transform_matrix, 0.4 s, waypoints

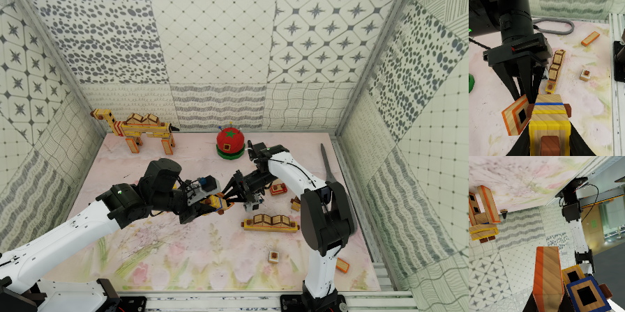R 271 -33 196, -36 88 -31, -93 -29 24, 15. L 223 -1 248, 23 -75 -62, -97 -24 -7, 31. Camera -107 -68 869, 63 0 -77, -1 -100 0
right matrix: -0.121 -0.927 -0.356 0.271 -0.377 -0.289 0.880 -0.033 -0.918 0.241 -0.314 0.196; gripper: 0.015
left matrix: 0.097 -0.967 0.233 0.223 -0.620 -0.242 -0.746 -0.001 0.778 -0.072 -0.624 0.248; gripper: 0.031

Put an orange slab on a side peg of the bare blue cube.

right matrix: -0.091 -0.933 -0.348 0.274 -0.400 -0.286 0.871 -0.036 -0.912 0.219 -0.347 0.195; gripper: 0.000
left matrix: 0.099 -0.967 0.233 0.223 -0.621 -0.243 -0.745 -0.001 0.778 -0.071 -0.625 0.247; gripper: 0.000
